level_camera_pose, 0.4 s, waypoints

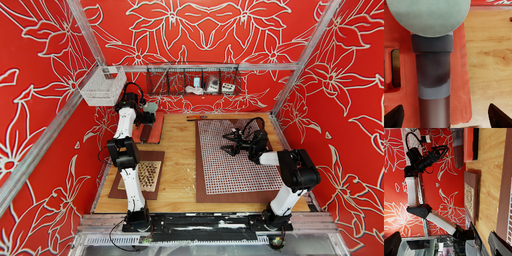R 165 697 486, -99 4 17, 2 100 -9, 94. L -293 712 667, 13 88 46, 99 -10 -10, 93. Camera 872, -1 76 65, 100 1 0
R541674372401504517502600491094 L427678417513588546599490490093

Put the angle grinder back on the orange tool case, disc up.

R541674372402504517503600491093 L426674415512588547599491492094
